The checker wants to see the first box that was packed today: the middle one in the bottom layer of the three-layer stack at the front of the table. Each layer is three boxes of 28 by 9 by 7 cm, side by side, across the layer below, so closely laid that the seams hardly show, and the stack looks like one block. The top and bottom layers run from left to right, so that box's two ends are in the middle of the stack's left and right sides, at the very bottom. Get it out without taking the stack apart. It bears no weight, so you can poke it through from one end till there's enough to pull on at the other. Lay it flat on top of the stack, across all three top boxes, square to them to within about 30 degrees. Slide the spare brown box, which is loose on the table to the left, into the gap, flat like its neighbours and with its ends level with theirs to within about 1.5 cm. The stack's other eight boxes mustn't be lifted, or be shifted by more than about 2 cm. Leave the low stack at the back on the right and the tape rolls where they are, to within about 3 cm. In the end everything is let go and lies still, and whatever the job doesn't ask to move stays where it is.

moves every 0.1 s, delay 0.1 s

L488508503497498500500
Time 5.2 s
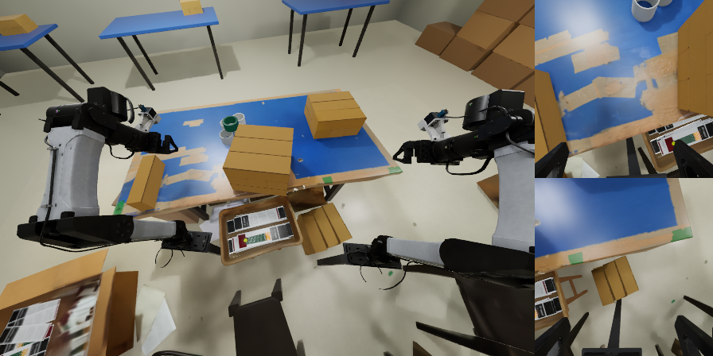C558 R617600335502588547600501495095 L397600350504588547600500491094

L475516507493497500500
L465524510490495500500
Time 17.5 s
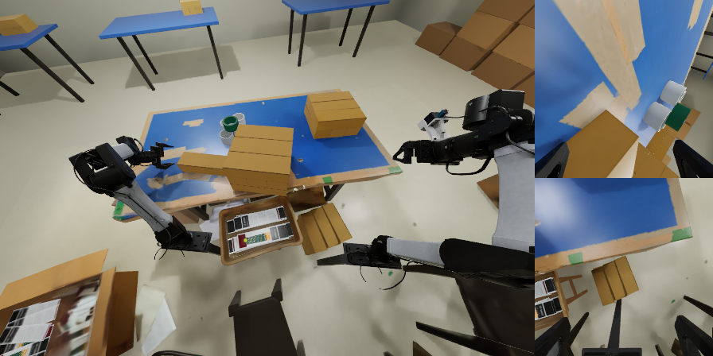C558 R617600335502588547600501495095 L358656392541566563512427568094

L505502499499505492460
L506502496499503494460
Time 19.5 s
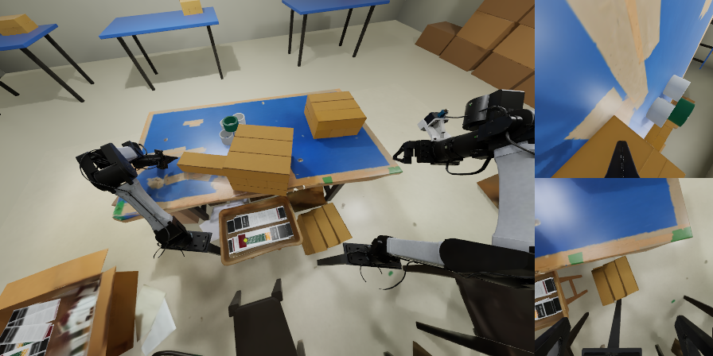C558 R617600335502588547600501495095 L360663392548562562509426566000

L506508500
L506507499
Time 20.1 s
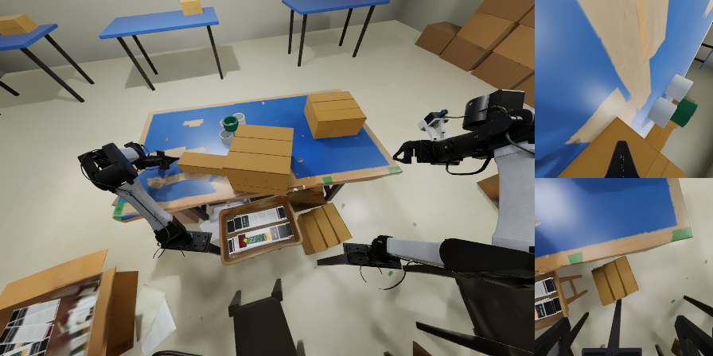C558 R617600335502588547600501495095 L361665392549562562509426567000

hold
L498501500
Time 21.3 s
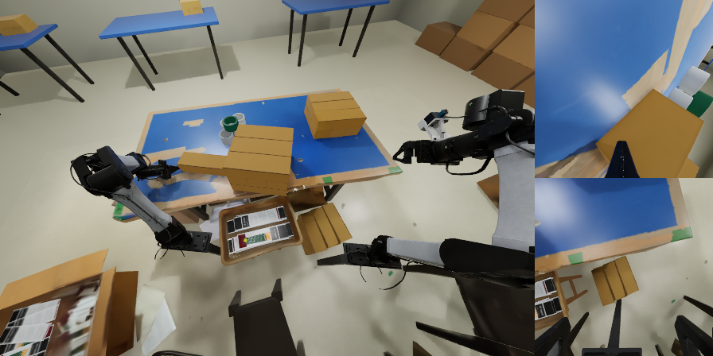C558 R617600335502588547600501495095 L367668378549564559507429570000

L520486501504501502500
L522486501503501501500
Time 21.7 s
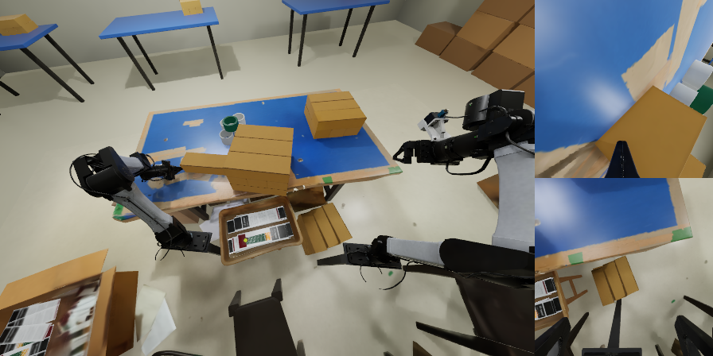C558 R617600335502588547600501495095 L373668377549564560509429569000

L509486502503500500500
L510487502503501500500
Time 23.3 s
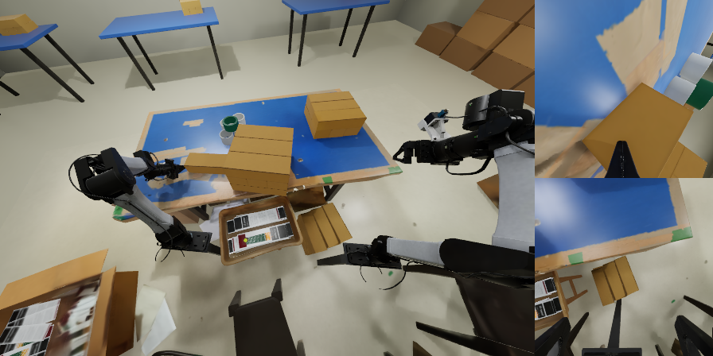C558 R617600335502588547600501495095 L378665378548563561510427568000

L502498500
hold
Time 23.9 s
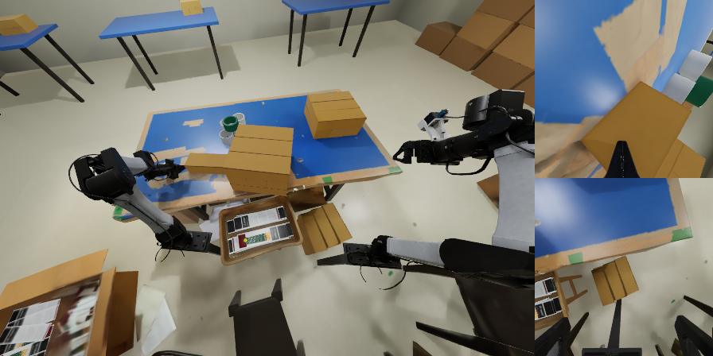C558 R617600335502588547600501495095 L379665377549562561509427567000

R497504504502495501500 L495500515
R493508508503489502500 L492500530
R490511511505485502500 L490501541
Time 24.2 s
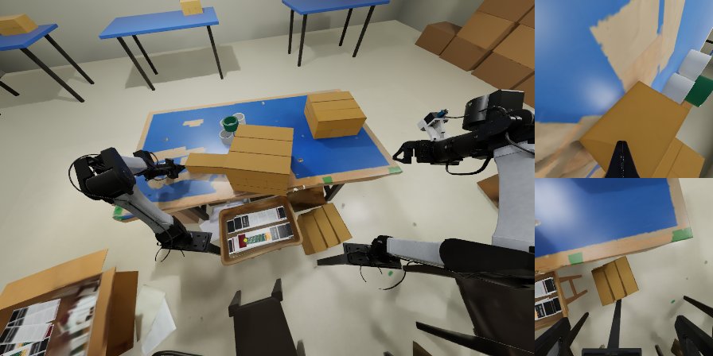C558 R616600336501588547600501496095 L378664379550562561510426566000

R486512514508480503500 L497509528498498500500
R485512517510477503500 L506515510495497499500
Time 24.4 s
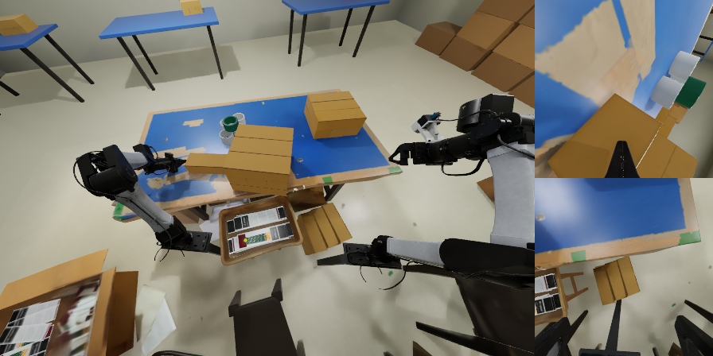C558 R615603337496588547600503503095 L377661386550560562512424564000

R482512519512474504500 L516516498495496499500
R481511520514473504500 L522515496496496500500
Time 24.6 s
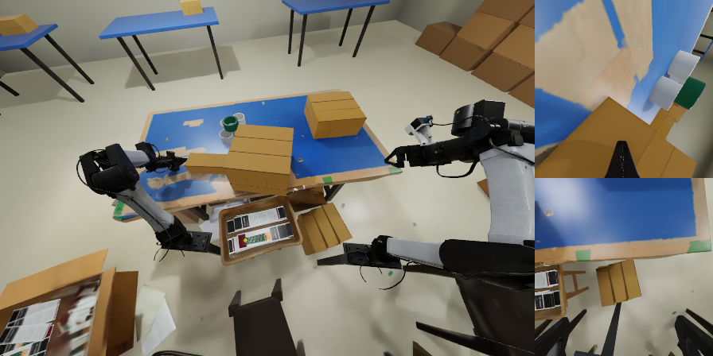C558 R613608340488587548599505516095 L380662388551560561511424565000

R480511520515472504500 L531511494496497500500
R479510519515472504500 L539506495495498500500
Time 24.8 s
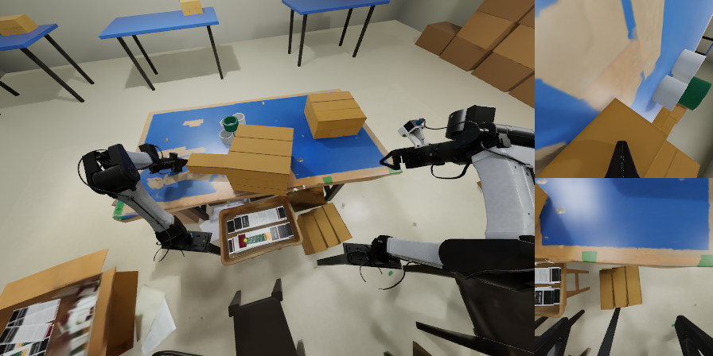C558 R611610341482585550597506525095 L382664387550560562510425565000

R483504515513478503500 L533505497496499499500
R485504514512480503500 L535505497495499498500
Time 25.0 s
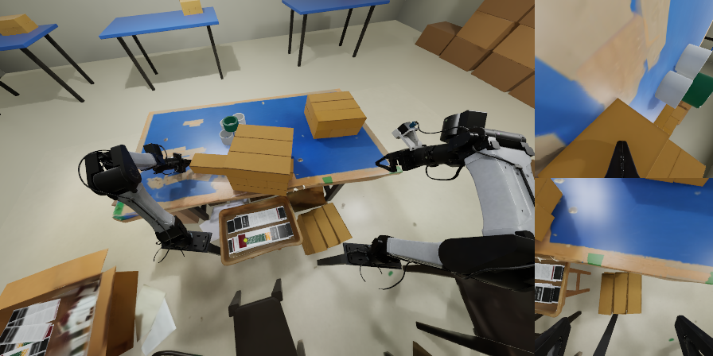C558 R608613344473581552592506539095 L390664386551562560511426567000

R486507513511481504500 L536505496496499498500
R486511512509481504500 L539505495496499498500
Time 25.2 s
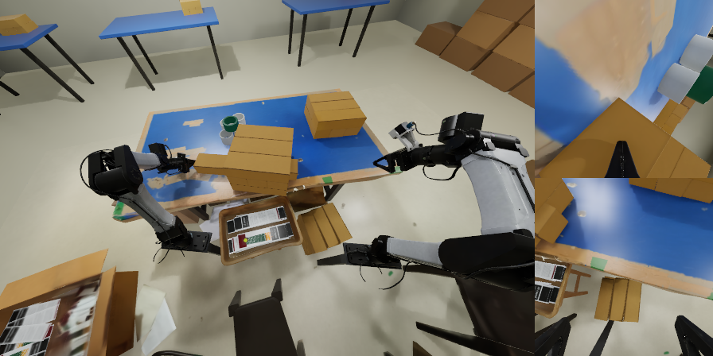C558 R607613345469579553590505544095 L393664386551562559511427567000

R485514512509481504500 L545504495496500497500
R484513512510480504500 L546504496496500497500
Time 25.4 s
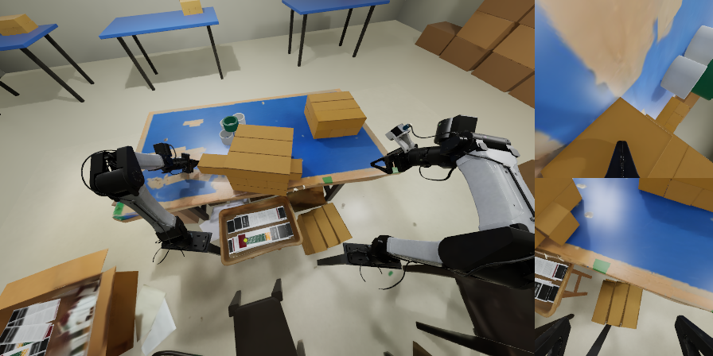C558 R606616347464577553586505552095 L400664385552563558511428568000

R484512511510481505500 L543504496496499497500
R483512511510480505500 L543503496496498497500
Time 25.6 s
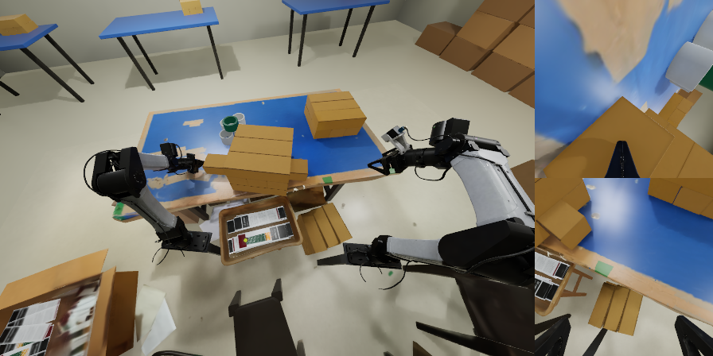C558 R604619349459575552581504559095 L407664384554563556511429569000

R483513510510480505500 L543503496496498497500
R483513509510481505500 L540503496497498497500
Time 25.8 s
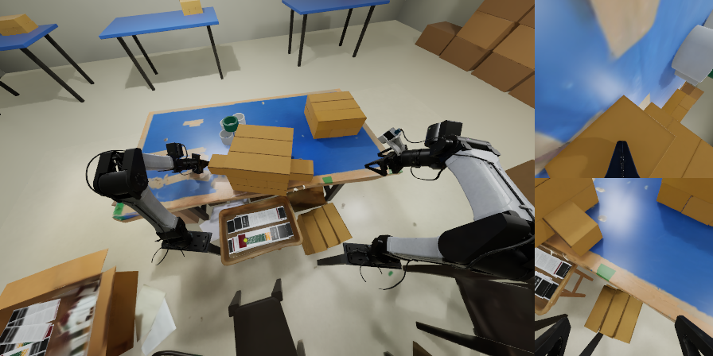C558 R602622351452572550574502567095 L416665383556563553511431571000

R482514508510480505500 L541502496497498497500
R481514508511480506500 L542502496497498497500
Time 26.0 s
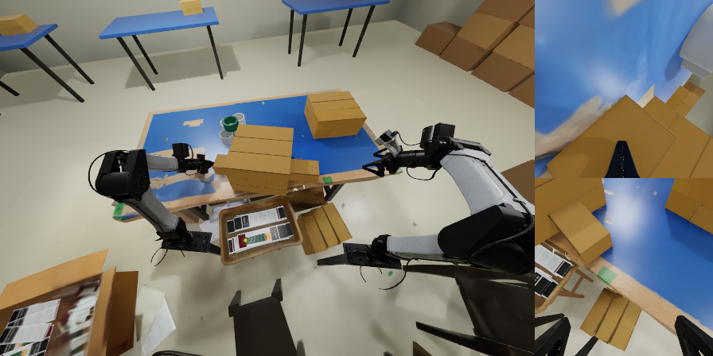C558 R601624352448570549570501571095 L421665382557563552511431572000

R482513507510481506500 L540501497498498497500
R481514506510481506500 L542500497499498497500
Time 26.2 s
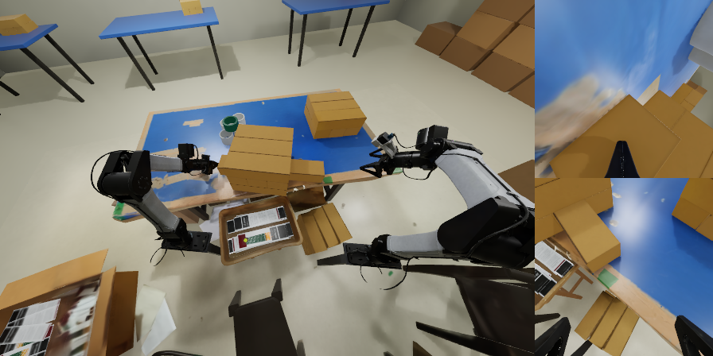C558 R599627354442567547562499578095 L430665381559564550511433574000

R479514506511480506500 L542500497499498497500
R478514504510481506500 L541499498499497498500
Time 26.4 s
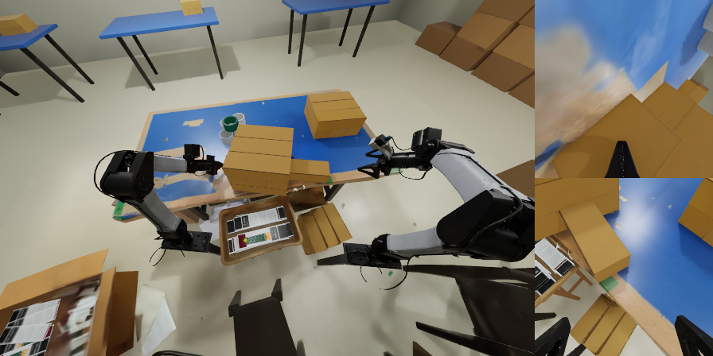C558 R598629355439565545558497582095 L435665380560564548510434574000

R476518504511478507500 L539498498500497498500
R474520505513477507500 L536499499501496498500
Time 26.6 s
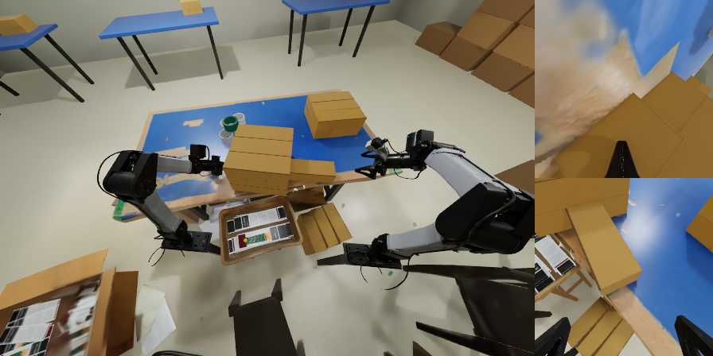C558 R595632356434562542550494586095 L442665379561564547511435575000

R472523505513476508500 L527499502502496499500
R473520503513478508500 L519499504502496499500
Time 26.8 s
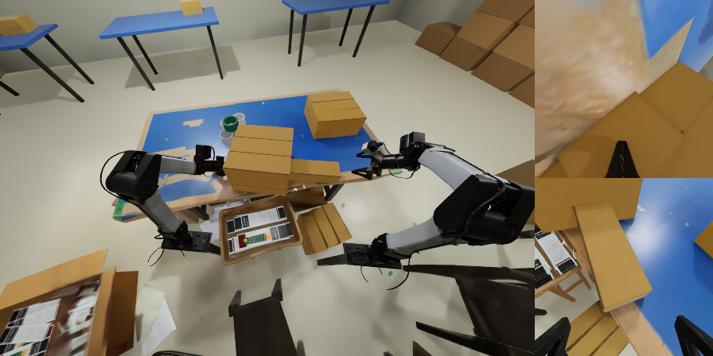C558 R592636357429559538541491591095 L447665378561564546511436576000

R476515502512481508500 L512499505502496499500
R480510500510484507500 L506499507503496499500
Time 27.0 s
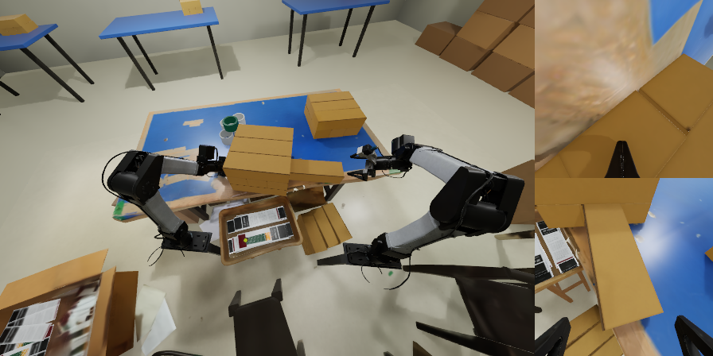C558 R589640359424556533532487594095 L450665377561565546510436576000

R482508499508487507500 L503499507503497500500
R484505498507489506500 L502499507503497500500
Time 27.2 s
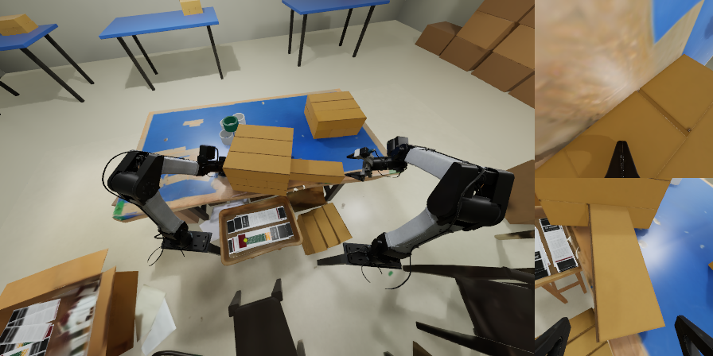C558 R587643360421553531525482595095 L451665377560565547509436576000

R486503498506491506500 L501499507503498500500
R487502498505492506500 L500499507503498500500
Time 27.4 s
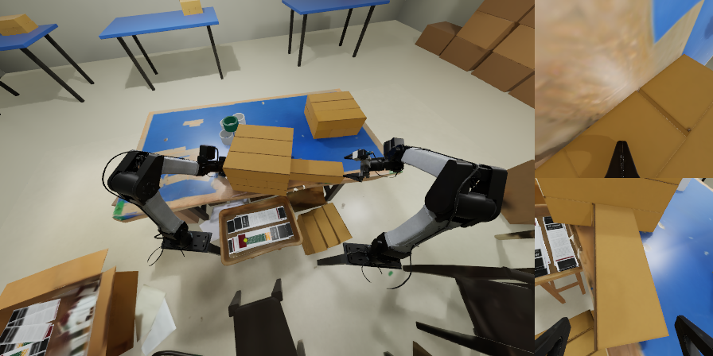C558 R586645360420552529521479596095 L451665377560565547509436576000

R488503498503492506500 L499499507503498500500
R488504498503492506500 L499499507503498500500
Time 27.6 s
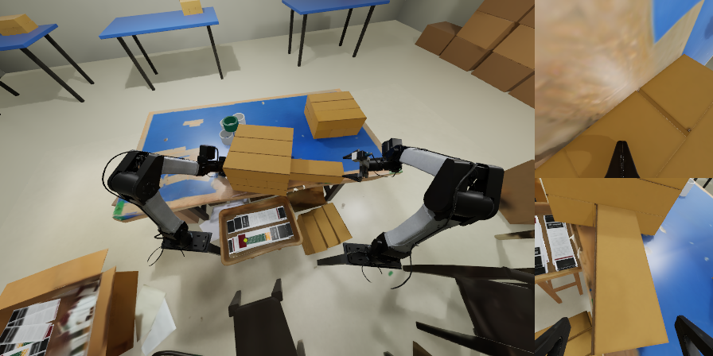C558 R585645360418551528518477596095 L451665377560565547509436576000

R489501499502494506500 L499499507503498500500
R490497498501495506500 L499500507503498500500
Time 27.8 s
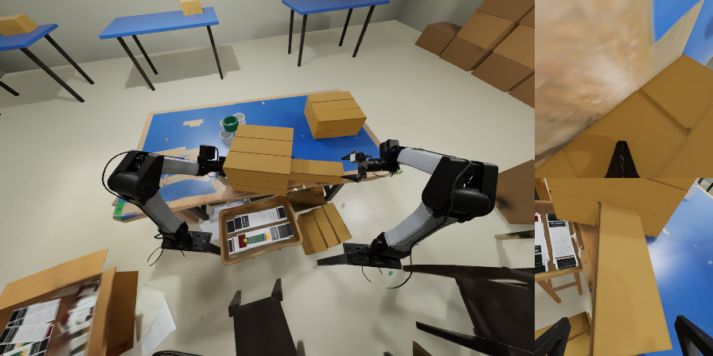C558 R584647360417550526515475596095 L451665377560565547509436576000

R492494498500497506500 L499499507503498500500
R493494498500498506500 L499499507503498500500
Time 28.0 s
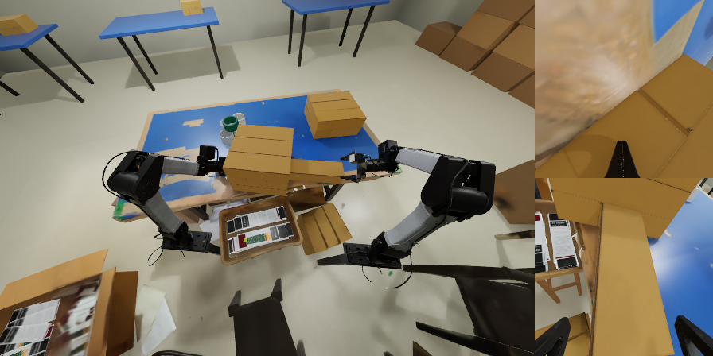C558 R583648360417550525513474596095 L451665377560565547509436576000

R494495497499498506500 L499500507503498500500
R494495497499498505500 L499501506502498500500
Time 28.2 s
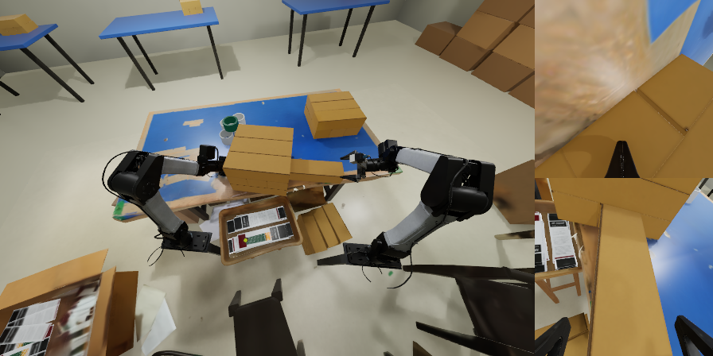C558 R583647360416549525513474596095 L451665378560564548509435575000

R495496497498499504500 L498503503
R496497496498499503500 L498505501
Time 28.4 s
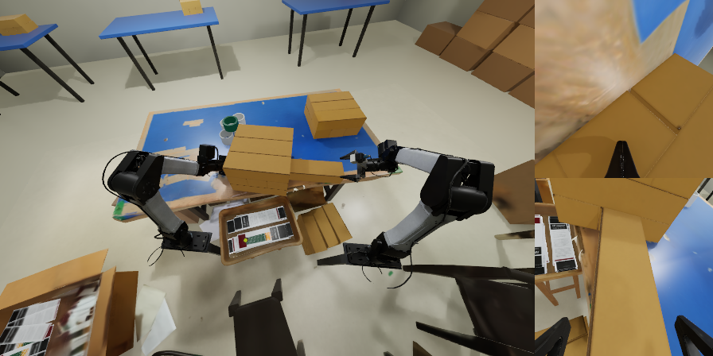C558 R582647360415547524513474596095 L451664379561562549508433574000

R497498497 L498505499
R499499498 L498505498
